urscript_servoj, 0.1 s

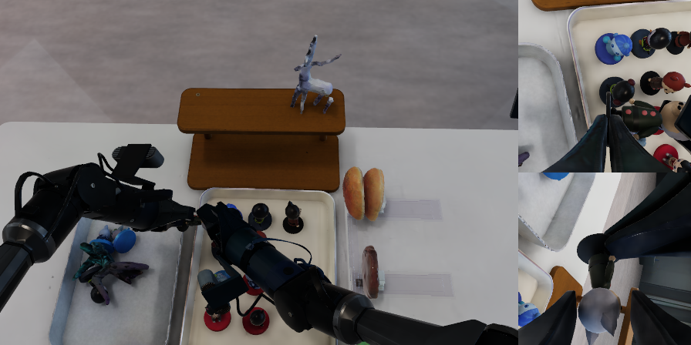R joints 52 113 -66 19 -22 -108, 355 114 148, 65 67 -36, 23 28 93, 36. L joints -11 93 -67 -25 49 12, 360 172 147, 29 -38 -88, -19 -92 33, 2. Camera 5 -12 866, 52 7 -85, 6 -100 -4
servoj([0.9057, 1.9645, -1.1543, 0.3317, -0.3812, -1.8786]) # right
rq_move(163) # right
servoj([-0.1844, 1.6293, -1.1771, -0.4376, 0.8603, 0.2065]) # left
rq_move(249) # left

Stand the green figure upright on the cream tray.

servoj([0.9070, 1.9657, -1.1557, 0.3393, -0.3631, -1.8931]) # right
rq_move(255) # right
servoj([-0.1831, 1.6273, -1.1749, -0.4375, 0.8601, 0.2060]) # left
rq_move(255) # left
